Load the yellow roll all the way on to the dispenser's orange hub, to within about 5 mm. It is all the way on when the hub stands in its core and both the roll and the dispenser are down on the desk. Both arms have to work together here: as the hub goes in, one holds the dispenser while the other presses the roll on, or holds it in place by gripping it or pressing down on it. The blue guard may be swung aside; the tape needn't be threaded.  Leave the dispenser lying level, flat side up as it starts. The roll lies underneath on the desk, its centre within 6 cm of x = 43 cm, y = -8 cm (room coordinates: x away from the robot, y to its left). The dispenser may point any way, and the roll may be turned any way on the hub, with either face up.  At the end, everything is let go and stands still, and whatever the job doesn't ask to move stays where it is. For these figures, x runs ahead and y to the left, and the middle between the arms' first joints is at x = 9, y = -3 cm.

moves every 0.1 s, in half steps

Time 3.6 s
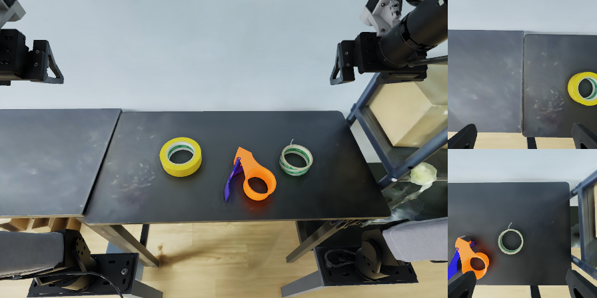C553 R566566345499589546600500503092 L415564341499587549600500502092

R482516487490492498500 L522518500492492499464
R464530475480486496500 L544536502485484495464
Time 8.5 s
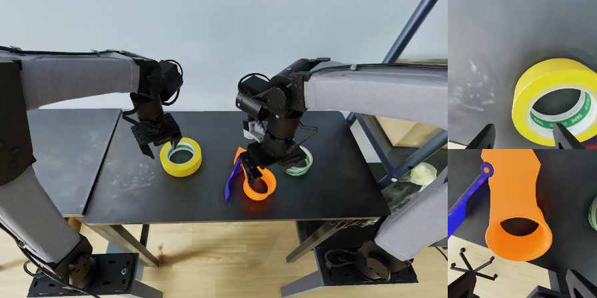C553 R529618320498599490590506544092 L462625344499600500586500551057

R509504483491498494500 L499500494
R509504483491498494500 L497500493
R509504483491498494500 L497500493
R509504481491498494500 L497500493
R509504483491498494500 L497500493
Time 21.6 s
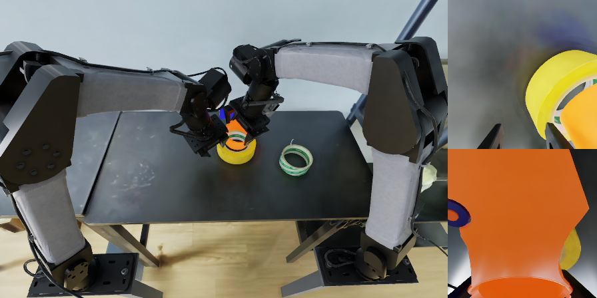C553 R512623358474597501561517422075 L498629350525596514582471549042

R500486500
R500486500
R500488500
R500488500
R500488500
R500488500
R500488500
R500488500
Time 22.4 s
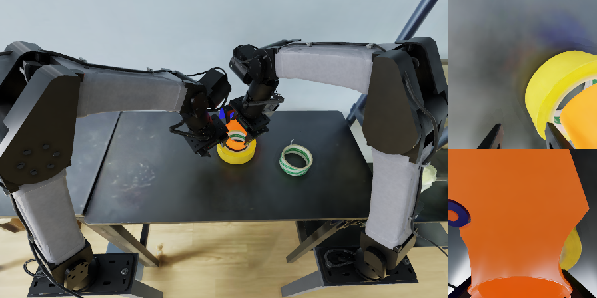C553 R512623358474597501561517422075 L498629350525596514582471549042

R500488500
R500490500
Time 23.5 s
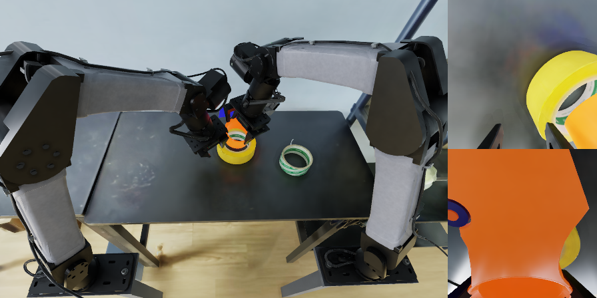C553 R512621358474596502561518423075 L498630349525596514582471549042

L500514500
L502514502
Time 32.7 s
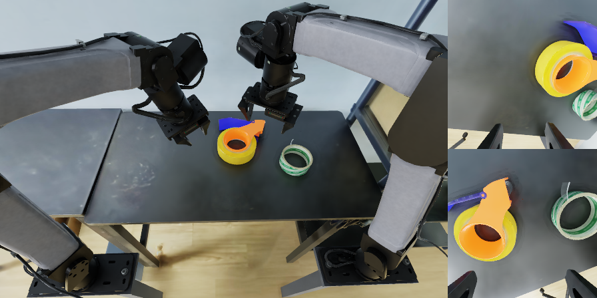C553 R529606352504600506588499453091 L487607343526595515582470548042

hold
hold
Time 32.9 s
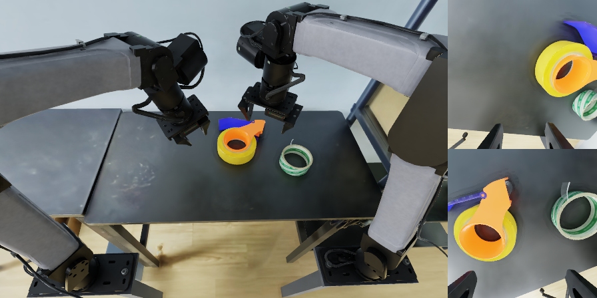C553 R529606352504600506588499453091 L487607343526595515582470548042

done
